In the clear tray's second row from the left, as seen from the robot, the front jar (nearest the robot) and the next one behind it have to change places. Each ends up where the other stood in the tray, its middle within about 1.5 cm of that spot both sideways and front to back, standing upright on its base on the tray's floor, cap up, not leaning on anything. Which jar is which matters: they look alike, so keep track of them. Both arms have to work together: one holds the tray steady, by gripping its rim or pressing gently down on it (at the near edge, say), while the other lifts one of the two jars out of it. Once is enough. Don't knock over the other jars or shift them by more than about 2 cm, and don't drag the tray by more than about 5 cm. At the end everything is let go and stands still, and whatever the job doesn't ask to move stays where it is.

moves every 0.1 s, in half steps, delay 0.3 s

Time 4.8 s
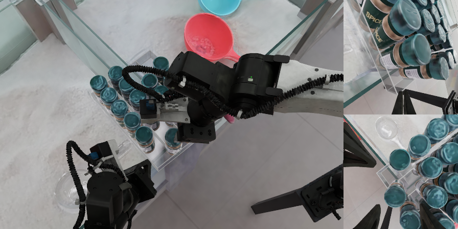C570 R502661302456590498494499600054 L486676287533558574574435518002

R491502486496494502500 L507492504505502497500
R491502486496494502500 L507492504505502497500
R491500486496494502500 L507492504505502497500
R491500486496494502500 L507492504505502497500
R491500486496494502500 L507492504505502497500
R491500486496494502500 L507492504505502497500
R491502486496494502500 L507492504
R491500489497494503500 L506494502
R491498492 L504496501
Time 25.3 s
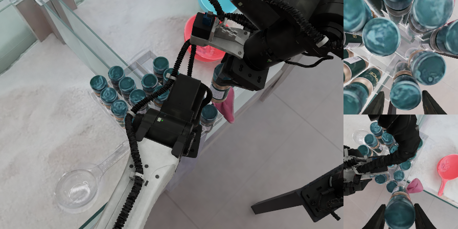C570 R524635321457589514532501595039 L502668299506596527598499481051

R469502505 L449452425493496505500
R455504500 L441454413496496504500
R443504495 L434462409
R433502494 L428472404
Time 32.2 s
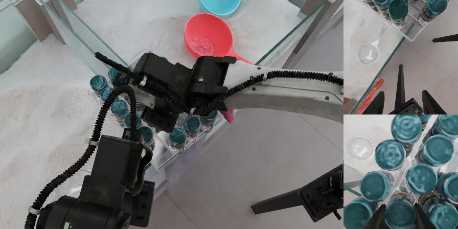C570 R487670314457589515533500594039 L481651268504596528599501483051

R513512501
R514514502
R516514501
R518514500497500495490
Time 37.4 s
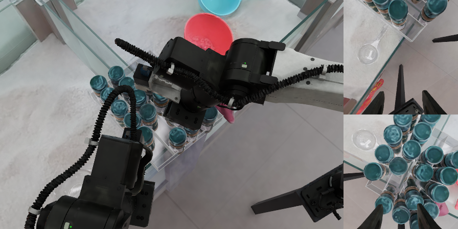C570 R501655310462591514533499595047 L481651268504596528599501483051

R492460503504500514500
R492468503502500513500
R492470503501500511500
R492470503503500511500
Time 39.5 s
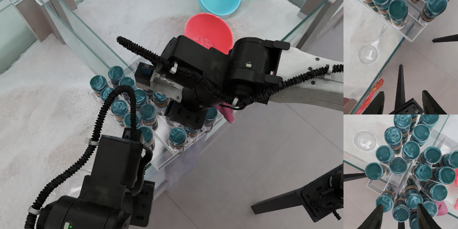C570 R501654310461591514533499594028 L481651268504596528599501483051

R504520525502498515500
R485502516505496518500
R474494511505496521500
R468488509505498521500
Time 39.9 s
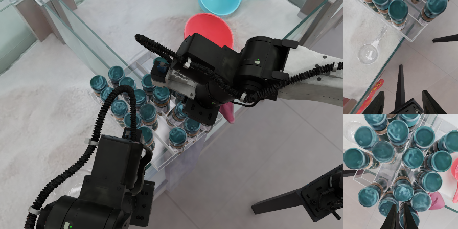C570 R510662315466593514535499594010 L481651268504596528599501483051

R471492509504498520500
R472492510502498518500
R474488509504498517500
R474486509504500517500
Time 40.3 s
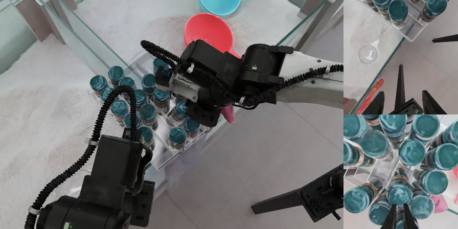C570 R510666315465592515535498594010 L481651268504596528599501483051

R472488507502500515500
R475492507502500515500
R476494506502500513500
R480498504501500511500
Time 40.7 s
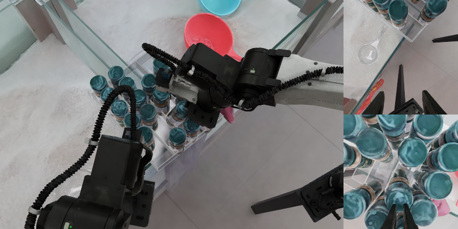C570 R509668316463592515535499594010 L481651268504596528599501483051

R485500502499500507500
R487502502499500507500
R490502499
R492502500
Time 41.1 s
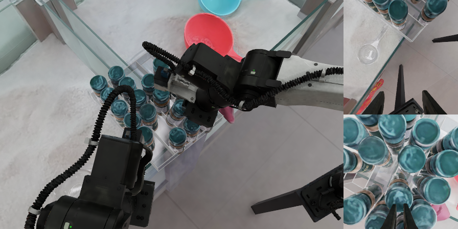C570 R508668316460590516535498594010 L481651268504596528599501483051

R493504499
R494504498
R494504498
R496504499
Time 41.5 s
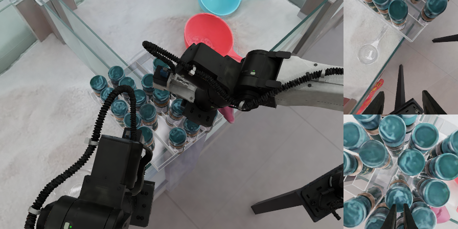C570 R507667317459589517535498594010 L481651268504596528599501483051

R497504497
R497504497
R497504497
R498504496
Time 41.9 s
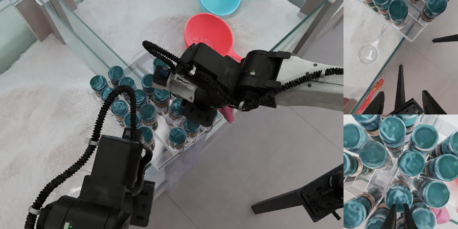C570 R507667317458589517535498594010 L481651268504596528599501483051

R498504496
R498504496
R498504496
R498504496
R498504496
R498504496
R500504497
R500504497
R501504499
R501504499
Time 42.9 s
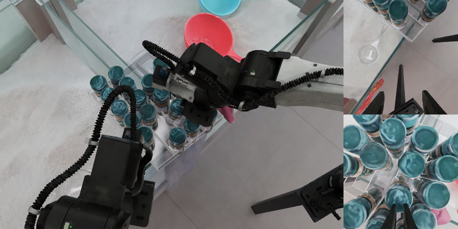C570 R506667317457589517534499594010 L481651268504596528599501483051

R501504499
R501504499
R501504499
R501504499
R499504499
R497502500
R492502500
R489500501
R485498502
R480498504
R480496504
R483494504
R487488502
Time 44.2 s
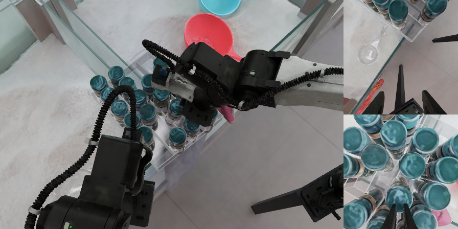C570 R505667317457589516534500594010 L481651268504596528599501483051

R489482501
R490464502
R487446502
R486416504503500503530
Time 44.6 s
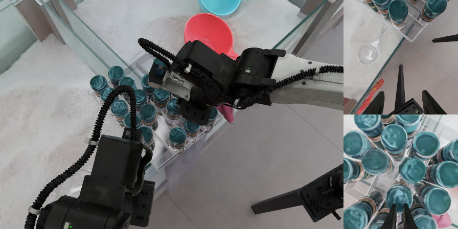C570 R505667317458589516534500594010 L481651268504596528599501483051

R486396504503500505530
R493396502502500504540
R501406499501500501531
R507428498501500499519
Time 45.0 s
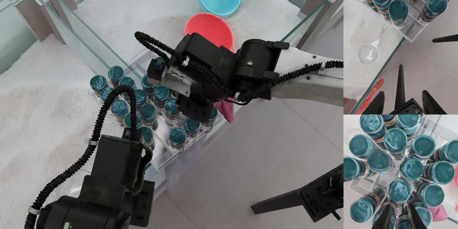C570 R504659317458590515534500594039 L481651268504596528599501483051

R507444498
R503464500
R497474503
R492480506
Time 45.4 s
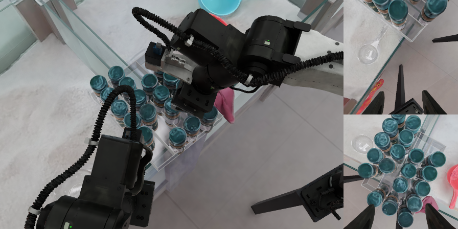C570 R505648316458590515534500594070 L481651268504596528599501483051

R488478508505500507500
R485476508505500507500
R485474508506500508500
R485474508506500508500
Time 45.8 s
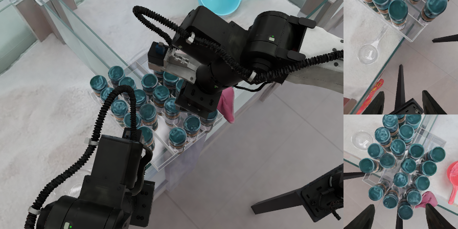C570 R507648316461591514534501594070 L481651268504596528599501483051

R484474509506500508500
R485474508505500507500
R485474508506502508500
R484474509506502508500
R484474509506500508500
R484474509506500508500
R484474509506500508500
R484474509506502508500
R484474509506502508500
R485476508505500507500
R485480508505500507500
R486480506505500507500
R488482508505502507500
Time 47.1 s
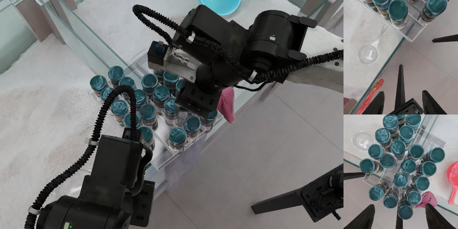C570 R506647316460591514534501594070 L481651268504596528599501483051

R488482508505502507500
R488482508503500505500
R488482508503500505500
R488482508505500507500
R488482508505502507500
R488484508503502505500
R488484508504500504500
R488484508504500504500
R488482508506502505500
R489482506505502507500
R489482506505500507500
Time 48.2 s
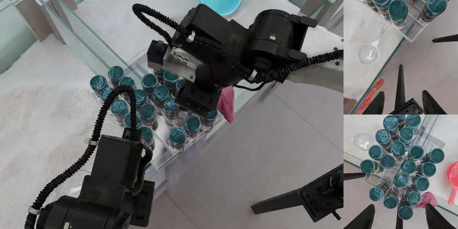C570 R506647316460591514534501594070 L481651268504596528599501483051

R489482506505500507500
R489482506505500507500
R489482506505502507500
R489482506505502507500
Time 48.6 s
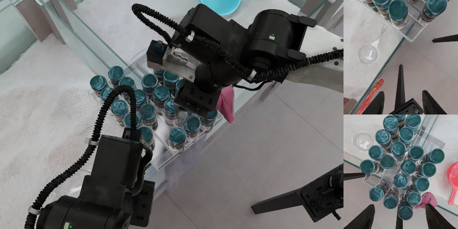C570 R506647316460591514534501594070 L481651268504596528599501483051

done
